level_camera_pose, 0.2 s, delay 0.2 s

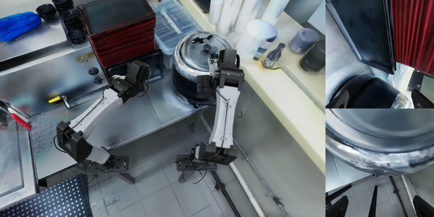R 208 668 468, -2 87 50, 100 0 6, 95. L -122 705 553, -4 58 81, -5 -81 58, 89. Camera 992, 0 89 46, 100 0 0
R552667367498587550600500506095 L470676388496558581495419558089

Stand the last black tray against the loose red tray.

L470677388496559580496419559090
